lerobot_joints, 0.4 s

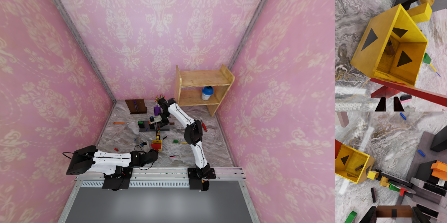R joints 35 125 124 -82 -27 -78, 324 12 167, -19 42 -89, 91 41 0, 43. L joints -78 76 30 -10 -26 -105, 132 31 64, 53 -41 -74, 38 -67 64, 11. Camera -111 -54 898, 62 0 -79, 0 -100 0
{"right_j1.pos": 34.8, "right_j2.pos": 125.2, "right_j3.pos": 123.6, "right_j4.pos": -81.6, "right_j5.pos": -26.9, "right_j6.pos": -77.8, "right_grip.pos": 46, "left_j1.pos": -78.1, "left_j2.pos": 76.0, "left_j3.pos": 30.1, "left_j4.pos": -9.7, "left_j5.pos": -26.3, "left_j6.pos": -104.6, "left_grip.pos": 12}

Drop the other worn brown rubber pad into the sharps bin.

{"right_j1.pos": 40.8, "right_j2.pos": 120.9, "right_j3.pos": 115.3, "right_j4.pos": -83.5, "right_j5.pos": -29.8, "right_j6.pos": -91.0, "right_grip.pos": 41, "left_j1.pos": -78.1, "left_j2.pos": 76.0, "left_j3.pos": 30.1, "left_j4.pos": -9.7, "left_j5.pos": -26.3, "left_j6.pos": -104.6, "left_grip.pos": 11}
